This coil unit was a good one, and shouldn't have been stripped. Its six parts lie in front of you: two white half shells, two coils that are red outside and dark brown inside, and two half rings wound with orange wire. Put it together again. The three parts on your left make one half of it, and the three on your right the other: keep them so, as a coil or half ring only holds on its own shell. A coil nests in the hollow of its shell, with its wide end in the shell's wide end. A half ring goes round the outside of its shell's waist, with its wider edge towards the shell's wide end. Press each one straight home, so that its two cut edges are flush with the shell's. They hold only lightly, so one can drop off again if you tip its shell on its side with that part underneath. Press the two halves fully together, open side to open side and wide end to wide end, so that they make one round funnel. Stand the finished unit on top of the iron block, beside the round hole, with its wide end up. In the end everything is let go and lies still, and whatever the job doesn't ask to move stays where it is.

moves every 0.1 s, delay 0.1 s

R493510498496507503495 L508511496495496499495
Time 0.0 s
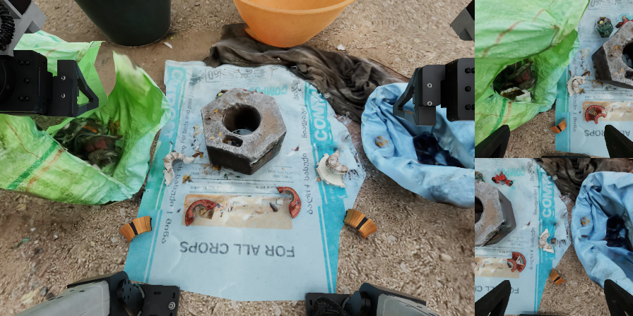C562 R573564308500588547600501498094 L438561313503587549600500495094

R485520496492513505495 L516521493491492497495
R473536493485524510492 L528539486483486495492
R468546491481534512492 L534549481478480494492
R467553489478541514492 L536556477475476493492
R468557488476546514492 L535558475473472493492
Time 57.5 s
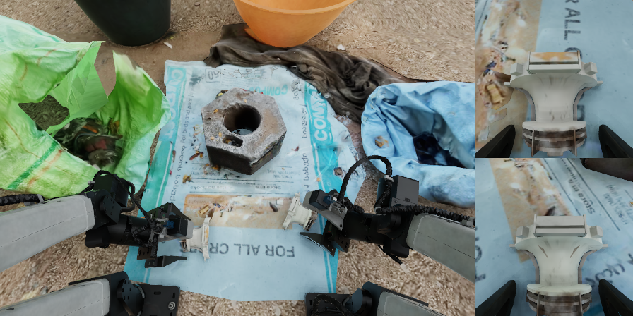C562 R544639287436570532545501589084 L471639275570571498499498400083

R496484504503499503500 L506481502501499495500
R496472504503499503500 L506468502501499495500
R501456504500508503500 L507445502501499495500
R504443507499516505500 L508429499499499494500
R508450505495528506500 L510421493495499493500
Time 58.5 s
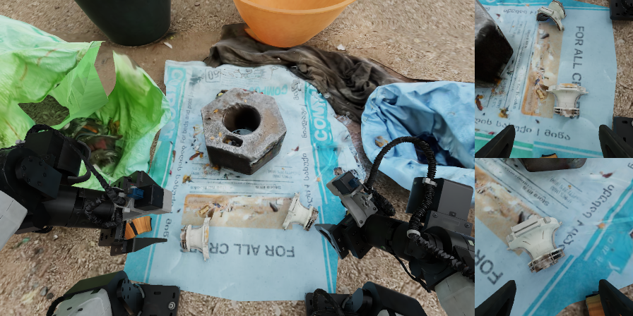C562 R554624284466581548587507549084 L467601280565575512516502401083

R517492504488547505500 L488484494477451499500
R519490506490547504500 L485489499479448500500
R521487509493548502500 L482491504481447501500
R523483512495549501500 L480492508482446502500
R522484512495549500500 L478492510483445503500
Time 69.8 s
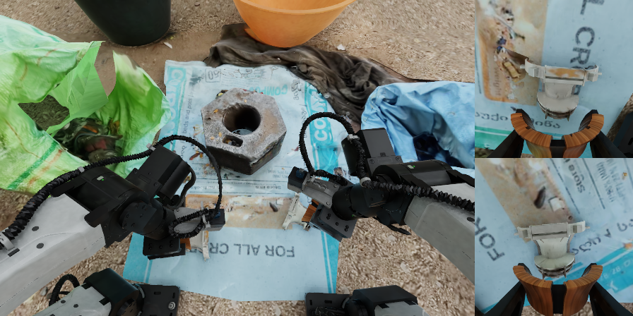C562 R545626286478597511549501587063 L471626275512599499505499400064

R493497504502495502500 L508496502501505497500
R496496505502497502500 L506495504501503497500
R496496504502497502500 L506495503501502497500
R496496503502497502500 L506495502500502497500
R496496503501498502500 L505495502500502497500
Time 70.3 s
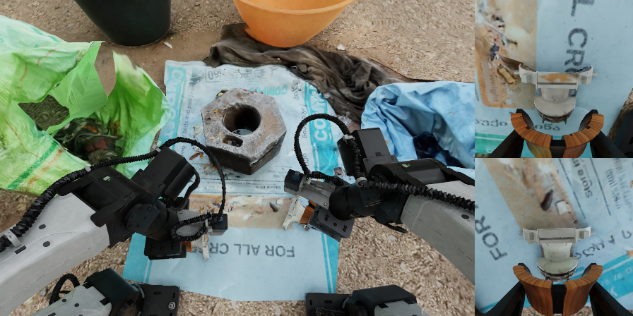C562 R545626286478597511548501588063 L472627276512599499504499400064

R496496503501498502500 L505495501500502497500
R496496503501498502500 L505494501500502497500
R496496503501498502500 L505494501500502497500
R496496503501498502500 L505494501500502497500
R496496503501498502500 L505494501500502497500
R496496503 L505494501500502497500
R496496503 L506494502500502497500
R496496503 L506494502501501497500
R496496503 L506495502501501497500
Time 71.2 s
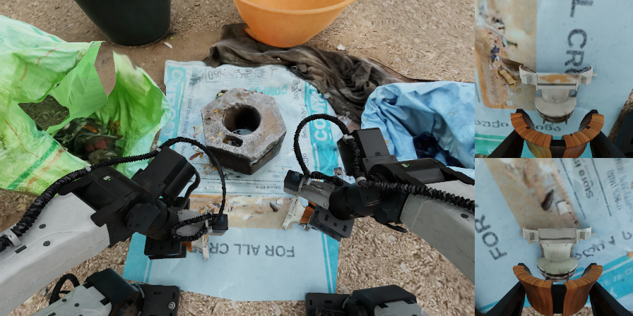C562 R545626286477597511547501588063 L472626276512599499502499400064

R497496503 L505496502
R497497503 L505496502
R498497502 L505496502
R498498502 L504496502
R498497502 L504496501
R498498502 L504496501
R498498502 L505496501
R498498501 L505496502
R499498501 L504496502
R498498502 L504496501
R498498501 L505496501
R498498501 L505496501
R495506503502499502500 L507499502501500495500
R493513504503499504500 L510501502501500493500
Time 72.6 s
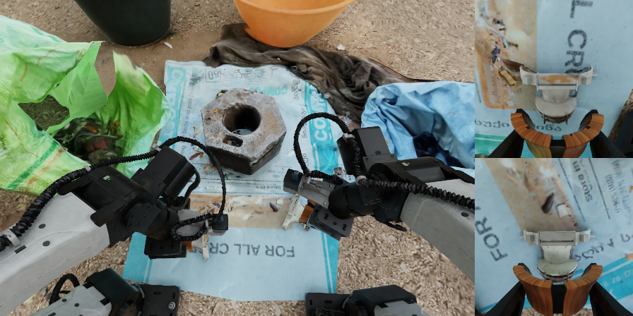C562 R544626288476596512546500589063 L473626276513599499502499400064

R493514504503499504500 L510502501501500494500
R494518499501499503500 L510507499500500493500
R495518499 L509511497500500493500
R495518498 L509513496499500493500
R496513497 L508512497499500495500
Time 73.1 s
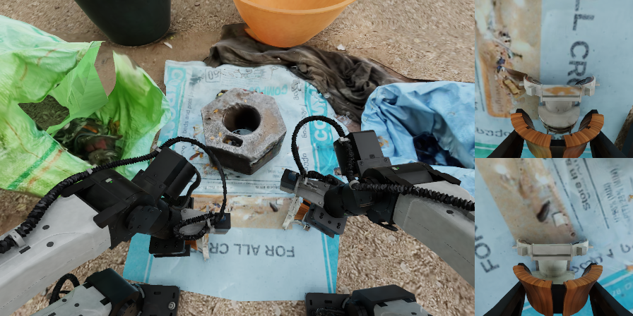C562 R542631289473595514545500589063 L475628276518598500501500400064

R498509497 L507510498500500496500
R499506496 L506511498499499497500
R499506495 L503511496
R499507494 L502509495498499499500
R499507493 L501507494
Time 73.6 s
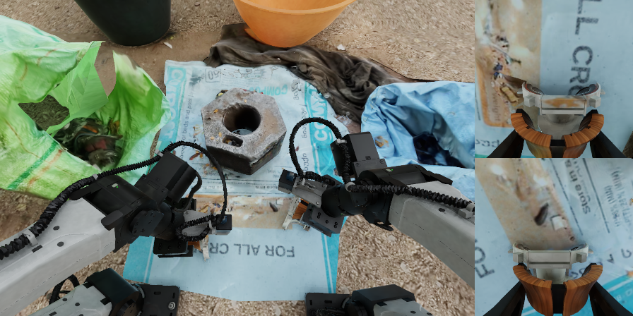C562 R542631290473595515545498589063 L476631277520598501501501400064

R499507493 L500507494498499500500
R499507493 L500506494
R499507493 L500506495
R499507493 L500505495
R499507493 L499505495
